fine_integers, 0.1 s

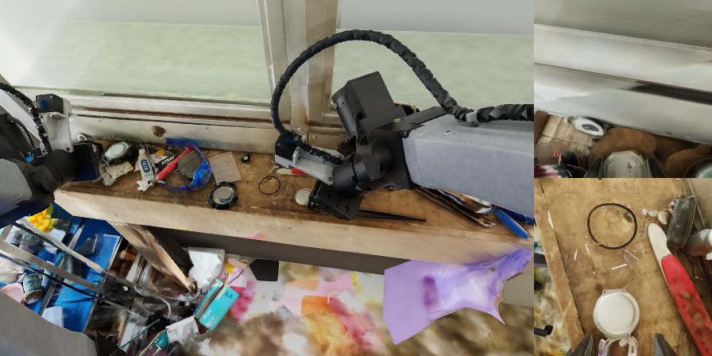R 325 27 19, 12 45 -88, 96 -28 -1, 43. L 368 464 16, 76 16 -63, 21 -98 0, 31. Camera 64 22 536, 47 16 -87, 17 -98 -9
32490,2660,1855,-22348,-16723,-5442,4312,36755,46419,1598,-27392,-2923,-13137,3058

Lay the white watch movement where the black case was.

31890,2216,1126,-22514,-16684,-5215,3848,36609,46118,1135,-27488,-2974,-13086,4558
